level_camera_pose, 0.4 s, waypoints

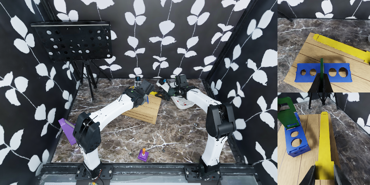R 135 709 567, -80 52 30, 36 2 93, 33. L -1 659 515, -5 70 71, 100 0 6, 4. Camera 871, 1 78 63, 100 -1 0
R534677392420552530536502593033 L500665379495570571600500506004

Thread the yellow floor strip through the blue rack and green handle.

R533677392419551529535502594022 L500665379495570571600500506000
